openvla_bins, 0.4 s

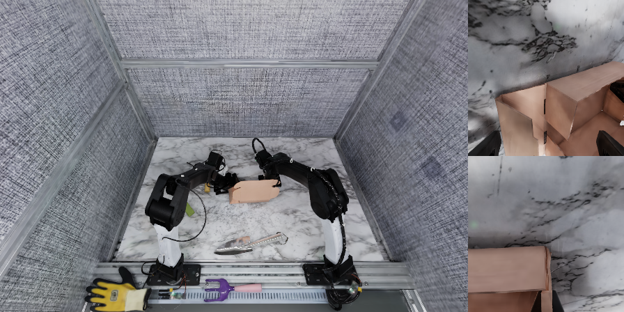R 166 165 976, 0 57 82, 100 -6 4, 5. L -4 157 956, 60 41 69, 79 -45 -42, 80. Camera 881, 0 -64 -77

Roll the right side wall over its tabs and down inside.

128 128 128 128 128 128 8 128 128 128 128 128 128 220
